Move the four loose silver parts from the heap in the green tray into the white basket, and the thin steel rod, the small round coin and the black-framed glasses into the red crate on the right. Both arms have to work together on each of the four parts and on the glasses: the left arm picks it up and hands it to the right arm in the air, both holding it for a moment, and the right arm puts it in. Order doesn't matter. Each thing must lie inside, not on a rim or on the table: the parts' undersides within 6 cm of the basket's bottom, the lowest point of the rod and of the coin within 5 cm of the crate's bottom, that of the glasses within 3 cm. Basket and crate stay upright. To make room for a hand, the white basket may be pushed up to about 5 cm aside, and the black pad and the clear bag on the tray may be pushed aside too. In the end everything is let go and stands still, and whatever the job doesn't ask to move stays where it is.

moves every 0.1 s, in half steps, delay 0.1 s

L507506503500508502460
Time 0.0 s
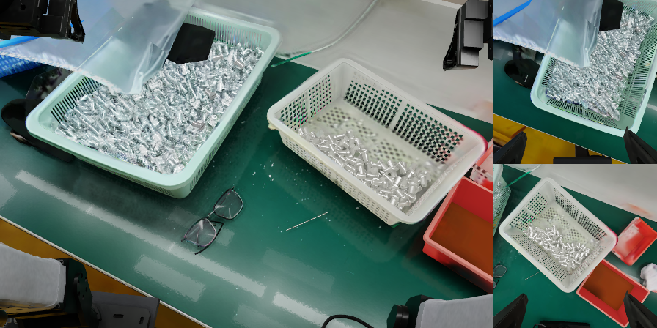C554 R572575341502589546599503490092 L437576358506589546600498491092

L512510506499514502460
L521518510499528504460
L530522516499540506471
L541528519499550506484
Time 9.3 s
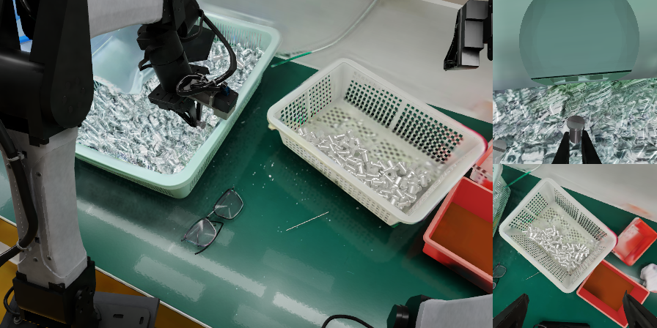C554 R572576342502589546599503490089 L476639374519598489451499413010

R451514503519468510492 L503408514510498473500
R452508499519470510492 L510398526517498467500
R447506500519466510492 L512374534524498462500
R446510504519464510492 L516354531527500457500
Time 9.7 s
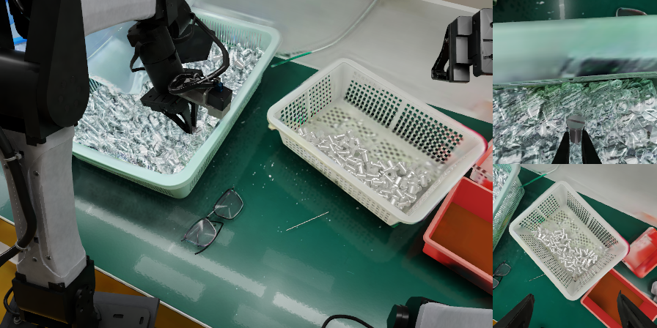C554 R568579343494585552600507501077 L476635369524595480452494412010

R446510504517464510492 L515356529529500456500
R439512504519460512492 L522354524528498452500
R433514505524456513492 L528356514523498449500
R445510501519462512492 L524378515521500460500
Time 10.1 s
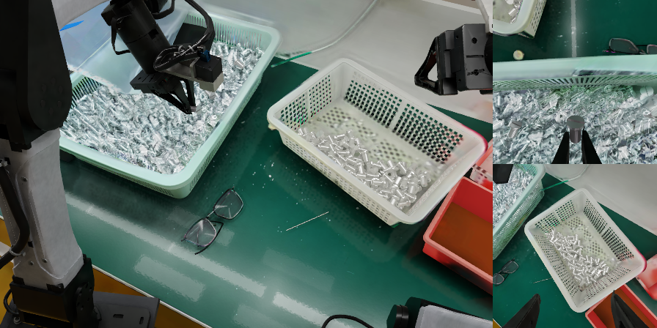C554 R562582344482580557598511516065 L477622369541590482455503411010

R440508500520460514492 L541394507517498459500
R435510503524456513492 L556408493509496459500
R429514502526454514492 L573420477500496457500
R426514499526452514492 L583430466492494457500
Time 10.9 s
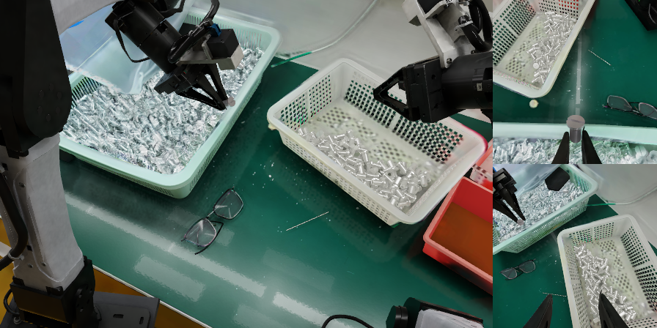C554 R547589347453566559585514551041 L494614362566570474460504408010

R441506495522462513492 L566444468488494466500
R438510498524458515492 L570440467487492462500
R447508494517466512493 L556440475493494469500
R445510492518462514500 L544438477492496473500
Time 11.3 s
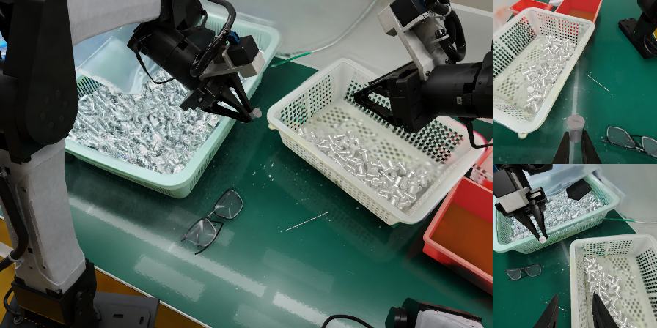C554 R540592348441557556574512566029 L504615356575559468462498407010

R440514498522458515500 L538438485496494474500
R431524496523452517500 L529442491503496479500
R428524492523450517500 L517442494504498483500
R433518493521456518500 L509442502509498486500
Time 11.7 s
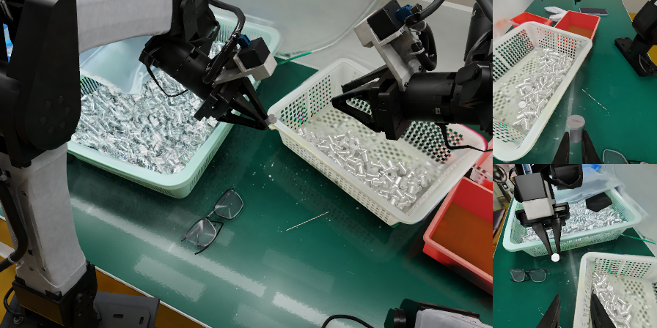C554 R532595350428548550560508579027 L509615353579551466464493407010

R439514494518462514500 L505444505513498487500
R449510491513470513500 L505446505513498487500
R459508491509476510500 L505446505514500489500
R467508491504482509500 L503454503512500489500
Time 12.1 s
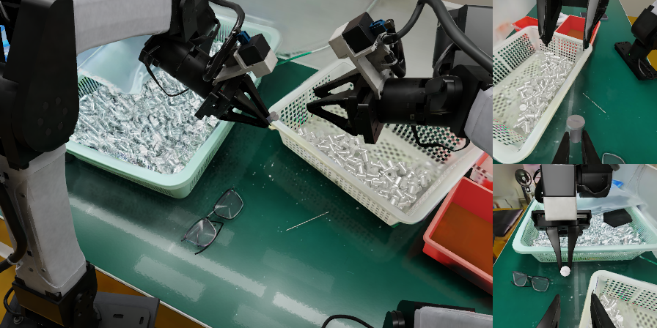C554 R524598351418540541546502589027 L510612353580550466465494407010

R472506492504484507500 L501470506509500494500
R474506494504486507500 L502482508505500497500
R474508496502488508500 L502488508
R474508494502490508500 L502490508
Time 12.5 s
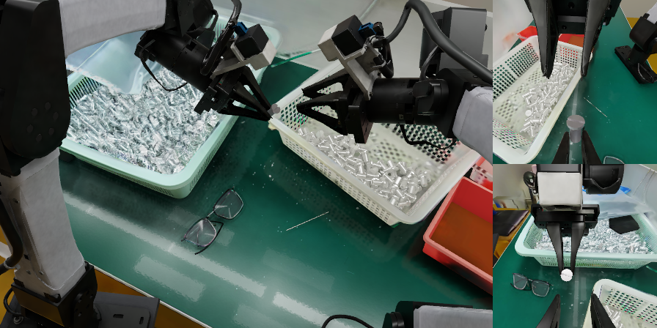C554 R521599352416538538541500591027 L510609353582548468464498407010

R476510493497490507500 L501494504
R481508490496492507500
R488506491495494505500
R489502490497494505500
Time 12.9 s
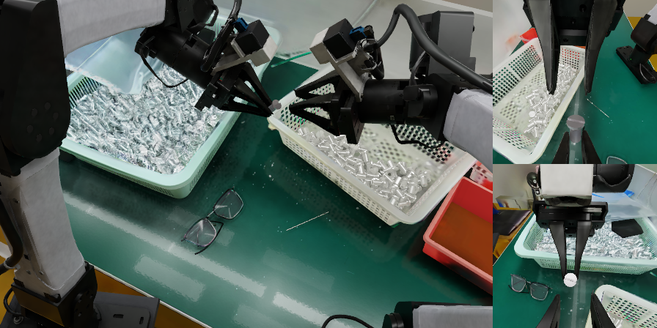C554 R518600352414536537539498592027 L510608354582548469464500407010

R489500490497494505500
R491500490497494505500
R492500492497496505500
R494502491497496505500
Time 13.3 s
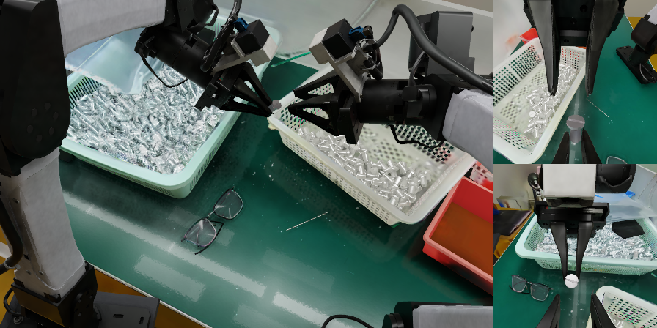C554 R518599352414536536538499592027 L510607354582548469464500407010

R494502493
R497500497
hold
hold
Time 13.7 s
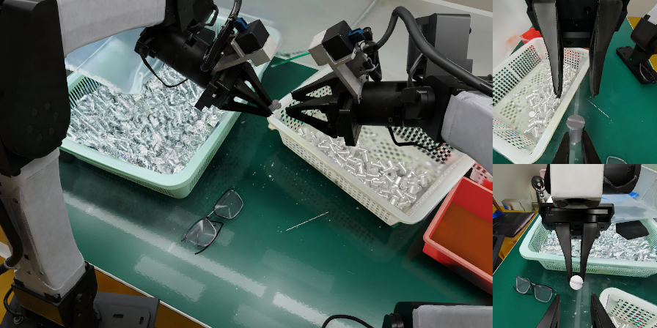C554 R517600351413535534537501593027 L510607354582548469464500407010

hold
hold
R493504504
R485506508
R483510508
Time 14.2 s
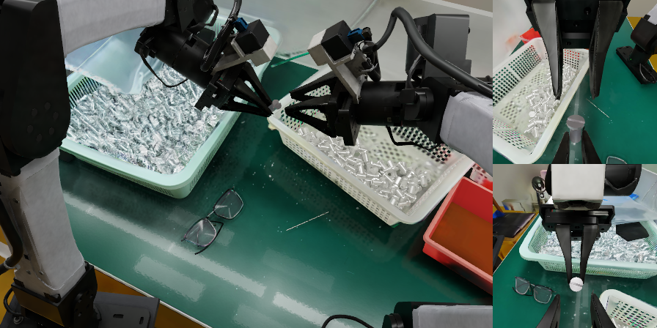C554 R516599351412534534536500593027 L510607354582548469464500407010

R489510507
R492512508495504497500
R493510512497506497500
R491512512497506497500
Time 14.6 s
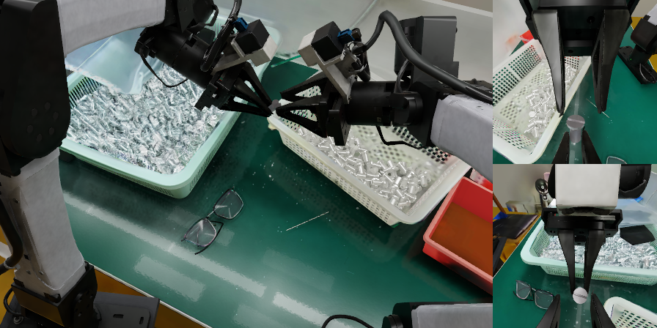C554 R513600352411533532534500594027 L510607354582548469464500407010

R493512512497506497500
R498512511497506495500
R504510509497506495500
R506506509499506496500
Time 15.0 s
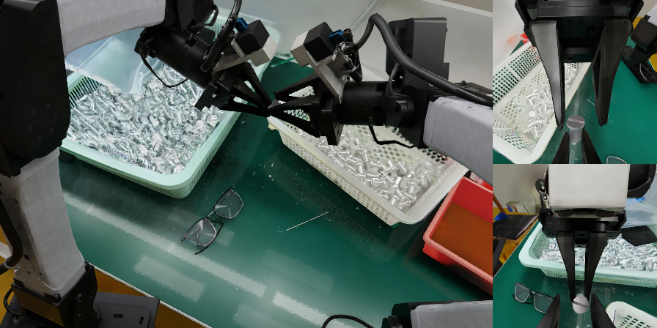C554 R511601352411533532534501594027 L510608354582548469464500407010

R504504507499506496500
R506504507499506496500
R506504507501506496500
R503504505501504496500
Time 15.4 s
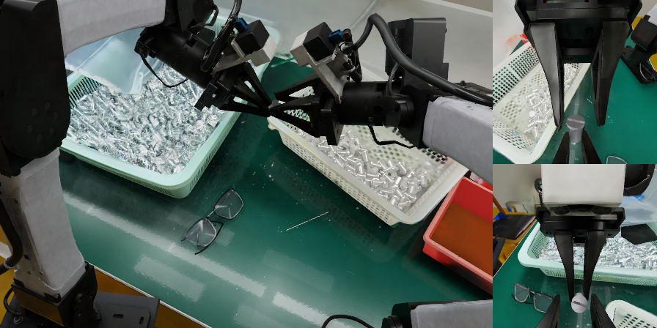C554 R511601353412534532535502594027 L510608354582548469464500407010

R503502503
hold
hold
hold
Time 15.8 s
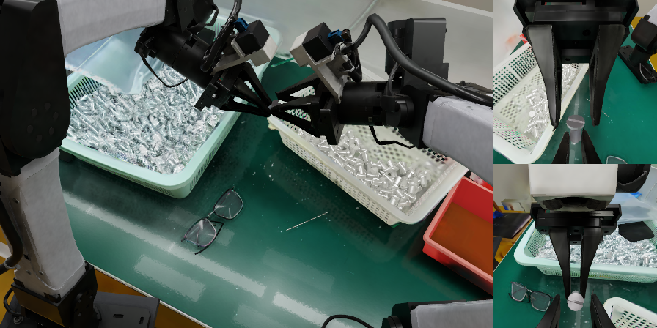C554 R512602354413535534537501593027 L510608354582548469464500407010

hold
R498502500
R496506501
R496506501
R498506500
R500506502500500500495
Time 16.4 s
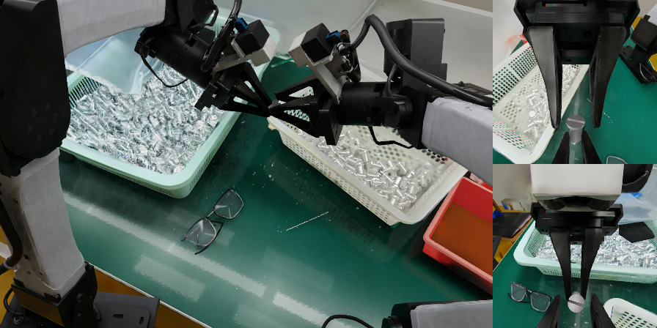C554 R512602353413535534536500593027 L510608354582548469464500407010

R500506502500500500495
R500506502500500500492
R500506502500500500492
R500506500498500500492
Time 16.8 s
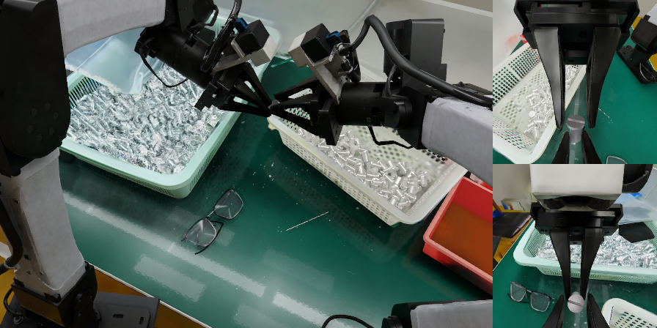C554 R512602354413535534536500593018 L510608354582548469464500407010

R500504500498500500493
R500504500498500500493
R500502500498500500495
R500502500498500500506
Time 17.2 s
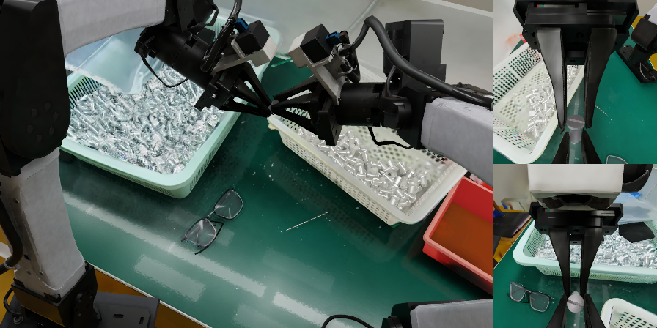C554 R512602354413535534536500593015 L510608354582548469464500407010

hold
hold
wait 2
L500498500500500498515
L500498500500500498515
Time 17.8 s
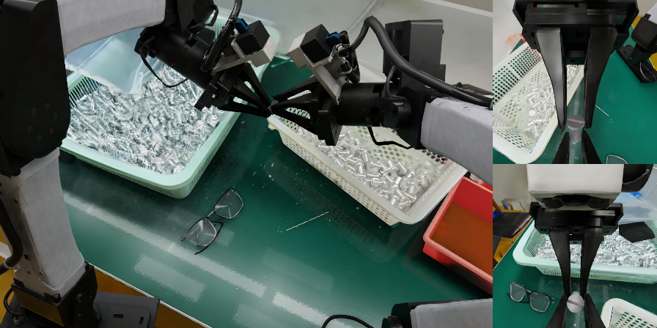C554 R511603354413535534536500593015 L510608354582549469464500407013

L500500500500500498508
hold
hold
R500496500
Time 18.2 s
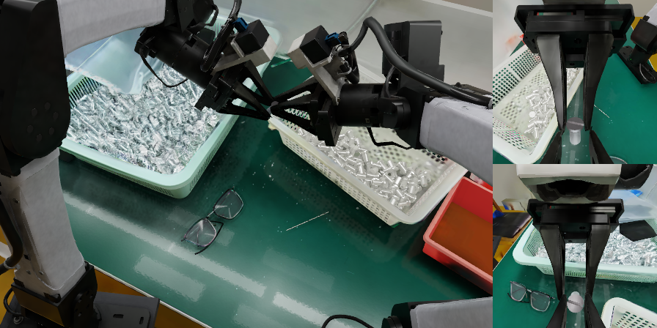C554 R511603354413535533536501593015 L510607354582548469464500407024

R519490492 L483492506
R536484486 L464484514500500502500
R558482501505502495500 L456492541514502509500
R570478519512502489500 L455510562526506516500
R550470529522500491500 L467532551521508520500
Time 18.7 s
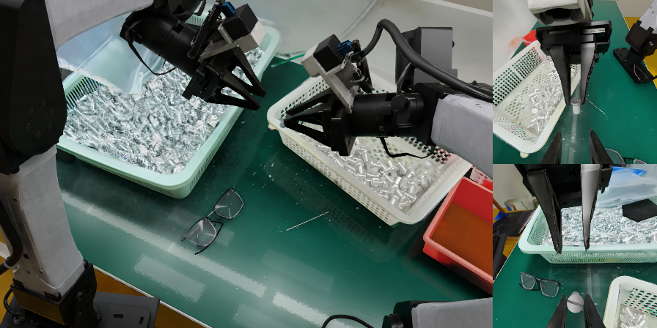C554 R518607351415541532540513591015 L506602355581549469464501407024

R545488545522500487500 L470548548518508525500
R545506551510502483500 L468552548519506528500
R556518563505506478500 L463550554521506530500
R561524568504508474500 L459552555520506532500
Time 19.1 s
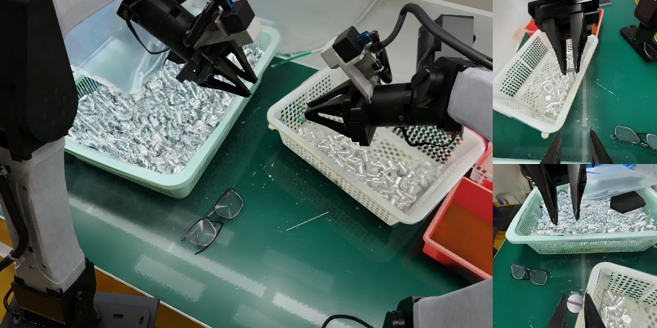C554 R526608356418546534543511589015 L503603362576560473460511409024

R563526569504510472500 L460554557518506535500
R563526569501510471500 L460556557518506535500
R565530569499512471500 L457556555518506535500
R568530570499512469500 L455554556518504535500
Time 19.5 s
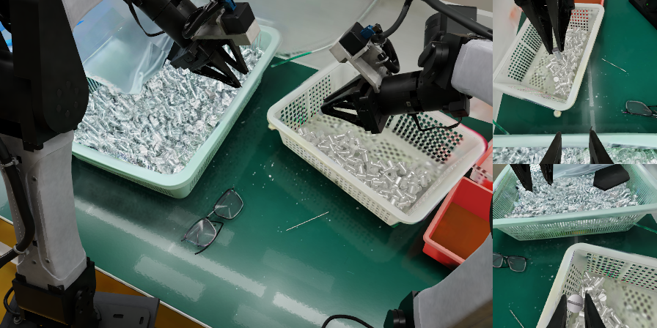C554 R534615365426558535550510586015 L499606369566572480454517413024

R569532568498512472500 L454554556518504535500
R569536566498512472500 L454556556516504535500
R569540566498512472500 L452558558517504537500
R564538561496510474500 L453560554515504538500
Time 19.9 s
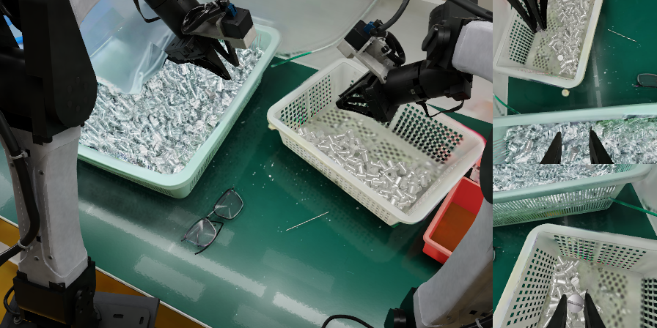C554 R543622374437569536556509582015 L495608377556582488449522417024

R555550551499506480500 L450566557511504540500
R546558541503504485500 L450572557510504543500
R536556533504502489500 L451572553506504542500
R528546522504500491500 L453572546503504540500
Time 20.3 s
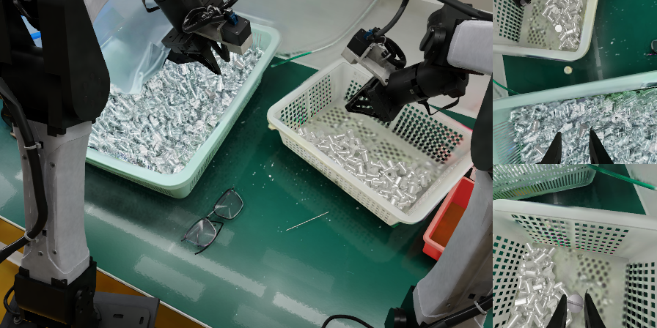C554 R550632381445575536561507579015 L490613385542590494443522421024

R520538516505498495500 L458566541502504536500
R517532510505498497500 L463562535499502533500
R514534505 L468558530499502529500
R511530504 L471554525498502527500
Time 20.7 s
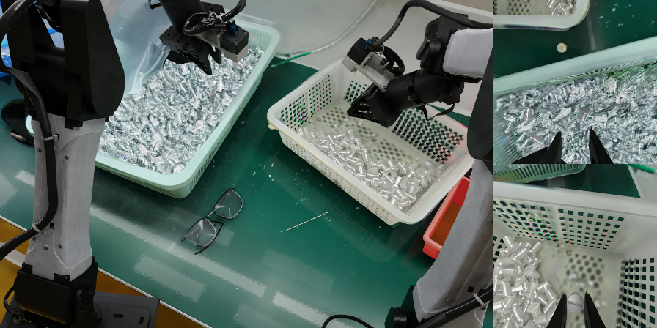C554 R552638383446576537561505579015 L486618390530595497439516422024

R509526502 L474550520497502523500
R509524502 L477548518497500521500
R509526502 L479546515496500519500
R509526502 L478546513496500519500
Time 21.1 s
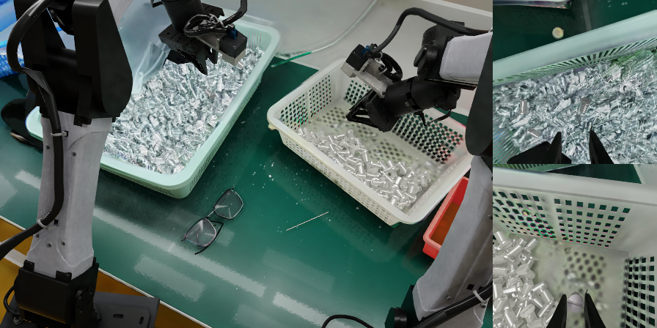C554 R552641383446576537561505579015 L484621393523597498438513423024

R508526500 L480546513496500517500
R508518500 L484542510495500515500
R509514502 L487540507495500514500
R509510502503498497514 L489538505493500512500
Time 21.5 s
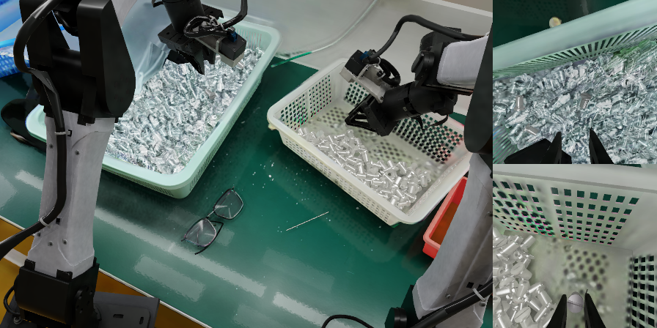C554 R552643383446576537561505579015 L482622395519598499437512423024

R509508502503498497512 L490536502493500512500
R509508502501498498506 L491538504494500510500
R507506503 L490538502494500510500
R507506503 L492532500494500508500
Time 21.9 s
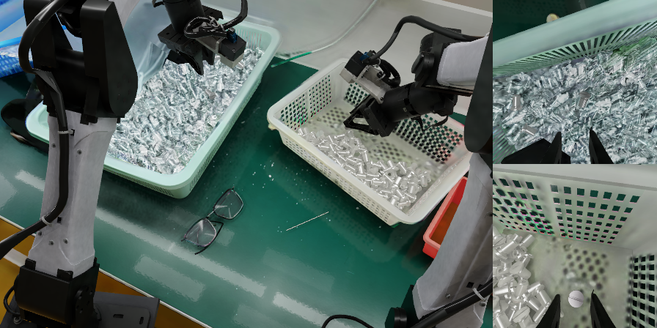C554 R552644383447576537561505579027 L482623395517598498437510423024

R505502505 L495524497495500505500
R503500503 L498514499
R501498504 L499506496
R501496504 L499504496
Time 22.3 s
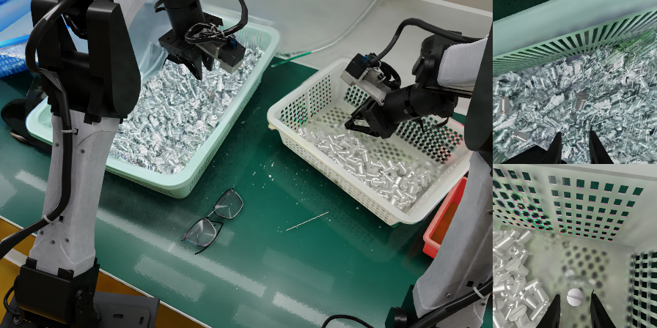C554 R553645383447576536560504580027 L481626395515599496437507423024

R501496504 L501504496
R501496504
R501496504
R501498504 L502496501
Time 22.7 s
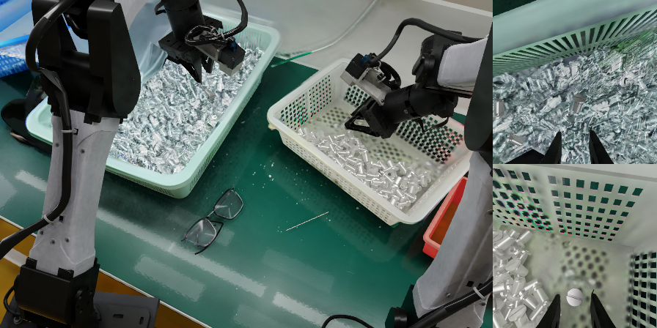C554 R553645383447576536560504580027 L481627395514599495437505423024

R501496504 L502494501
R501498504 L502494501
R501498504 L502494501
L502496501
L500496502
L500496502
